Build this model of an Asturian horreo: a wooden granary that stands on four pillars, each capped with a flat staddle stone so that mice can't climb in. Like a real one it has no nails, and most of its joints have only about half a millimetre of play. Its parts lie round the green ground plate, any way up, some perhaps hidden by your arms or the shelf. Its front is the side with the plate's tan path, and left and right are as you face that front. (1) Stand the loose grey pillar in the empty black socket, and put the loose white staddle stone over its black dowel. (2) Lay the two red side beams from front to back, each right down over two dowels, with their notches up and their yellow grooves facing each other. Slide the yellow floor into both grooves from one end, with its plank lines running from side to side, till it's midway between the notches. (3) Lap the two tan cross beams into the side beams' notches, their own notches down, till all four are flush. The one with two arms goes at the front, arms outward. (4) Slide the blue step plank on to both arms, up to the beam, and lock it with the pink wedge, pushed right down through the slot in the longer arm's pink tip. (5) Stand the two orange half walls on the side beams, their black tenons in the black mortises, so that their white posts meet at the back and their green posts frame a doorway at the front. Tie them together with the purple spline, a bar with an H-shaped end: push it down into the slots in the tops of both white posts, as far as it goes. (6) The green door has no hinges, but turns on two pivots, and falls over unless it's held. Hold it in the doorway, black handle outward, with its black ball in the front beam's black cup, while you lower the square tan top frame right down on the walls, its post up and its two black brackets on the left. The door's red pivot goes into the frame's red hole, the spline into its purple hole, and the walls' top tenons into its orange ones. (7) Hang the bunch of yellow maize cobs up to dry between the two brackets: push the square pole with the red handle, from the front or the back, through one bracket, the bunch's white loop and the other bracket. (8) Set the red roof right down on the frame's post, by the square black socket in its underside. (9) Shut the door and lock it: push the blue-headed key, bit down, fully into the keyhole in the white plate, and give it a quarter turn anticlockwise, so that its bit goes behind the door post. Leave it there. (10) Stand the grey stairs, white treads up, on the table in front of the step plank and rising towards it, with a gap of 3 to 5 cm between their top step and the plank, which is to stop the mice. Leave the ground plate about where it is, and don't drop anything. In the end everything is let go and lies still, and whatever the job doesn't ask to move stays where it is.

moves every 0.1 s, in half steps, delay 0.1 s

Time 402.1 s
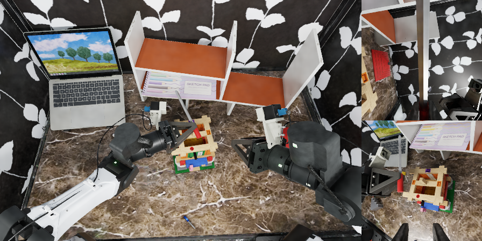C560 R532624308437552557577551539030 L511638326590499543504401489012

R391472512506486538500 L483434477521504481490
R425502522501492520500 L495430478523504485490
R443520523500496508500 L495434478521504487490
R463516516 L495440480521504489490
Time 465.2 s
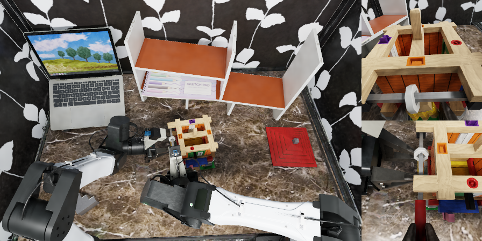C560 R498667303488570570599500517013 L497676328594527520519505402038

R496502502
R496502502
hold
hold
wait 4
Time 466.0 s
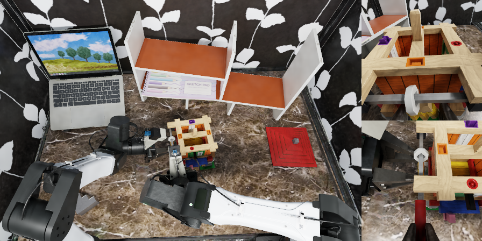C560 R498667303487570570599500517013 L497676328594527520519505402038

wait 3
R500498502
R500498504
R500500506
R500500508
R500500508
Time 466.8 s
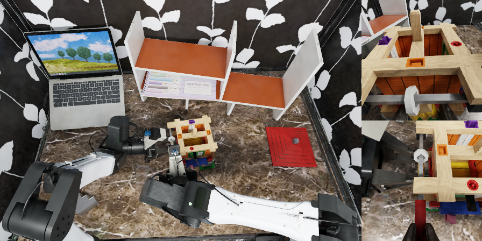C560 R498667304488570571599501517013 L497676327594527520519505402038

R500498508
R500498508
R498500506
R498500504
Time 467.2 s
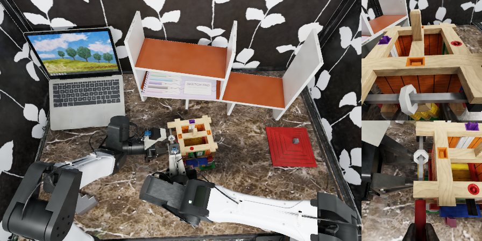C560 R497667305488569571599500517013 L497676328594527520519505402038

R498500504
hold
hold
hold
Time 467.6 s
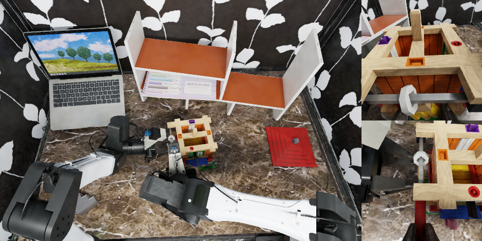C560 R497667306488569571599500517013 L497676328594527520519505402038

hold
hold
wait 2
R500502498500500500514
R500502498500500500514
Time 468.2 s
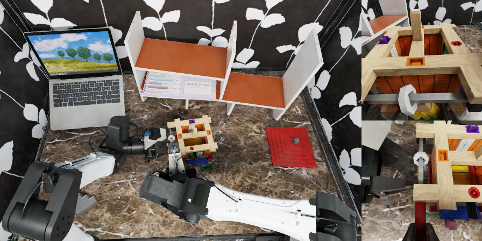C560 R497667306488569571599500517013 L497676328594527520519505402038

R500502498500500500513
hold
R502502498
R502502498
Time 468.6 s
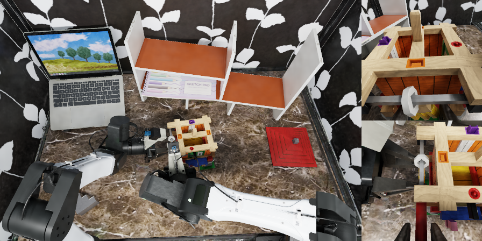C560 R497667306488569571599500517026 L497676328594527520519505402038

R502502498
R502502498
hold
R502502498
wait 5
L500500500500500500520
L500500500500500500520
L500500500500500500514
hold
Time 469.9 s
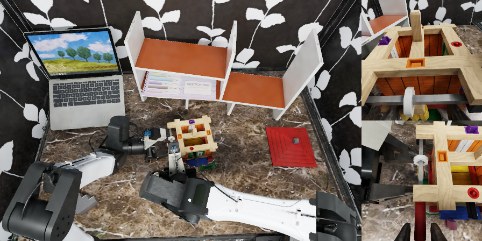C560 R497667306488569571599500517026 L497676328594527520519505402057

hold
hold
R509492484498500496500 L473506485490502503500
R518484471496502494500 L446514469480502507500
R520466455496490492500 L427500480461484516500
